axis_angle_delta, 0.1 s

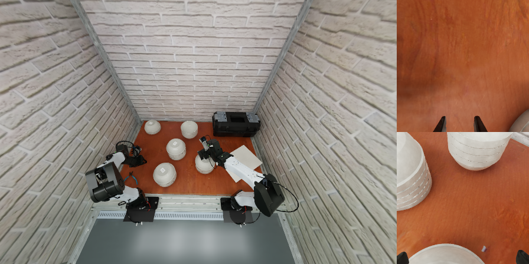R 327 -93 158, 66 42 -63, 59 -80 8, 93. L 262 366 49, 32 -31 -90, 15 -92 37, 24. Camera -112 -50 877, 64 0 -77, 1 -100 1

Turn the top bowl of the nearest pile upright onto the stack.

right position: -5.8 6.3 0.7; rotation: -0.20 0.37 0.91 14.8
left position: -6.1 -4.4 5.1; rotation: -0.83 0.54 0.12 24.0; gripper: 2.4
